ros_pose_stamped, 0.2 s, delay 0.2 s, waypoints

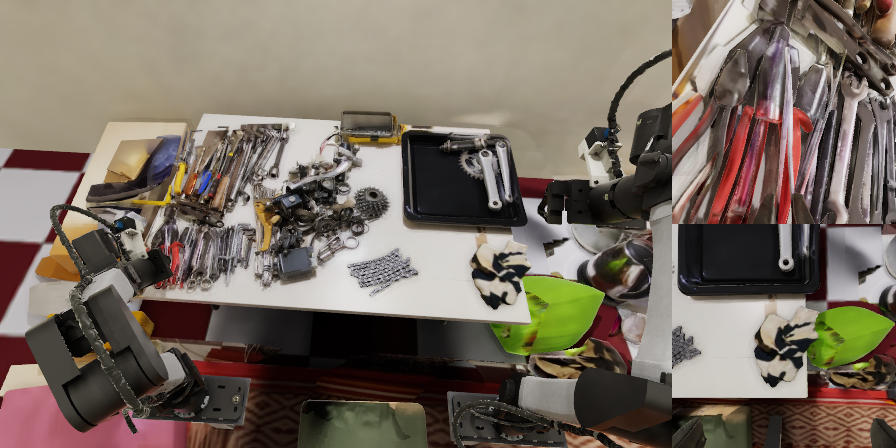R 275 -346 305, 45 1 -89, 0 -100 -1, 93. L 265 419 51, 66 -4 -75, 30 -90 31, 12. Camera -122 21 842, 54 3 -84, 6 -100 1
right_pose: {position: {x: 0.2751, y: -0.3461, z: 0.3050}, orientation: {x: -0.972, y: 0.004, z: -0.233, w: 0.005}}
right_gripper: {position: 0.0932}
left_pose: {position: {x: 0.2652, y: 0.4193, z: 0.0510}, orientation: {x: 0.914, y: 0.198, z: 0.341, w: 0.094}}
left_gripper: {position: 0.0117}

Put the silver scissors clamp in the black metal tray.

right_pose: {position: {x: 0.2750, y: -0.3460, z: 0.3051}, orientation: {x: -0.972, y: 0.004, z: -0.233, w: 0.005}}
left_pose: {position: {x: 0.2761, y: 0.4229, z: 0.0698}, orientation: {x: 0.905, y: 0.185, z: 0.372, w: 0.094}}
left_gripper: {position: 0.0000}
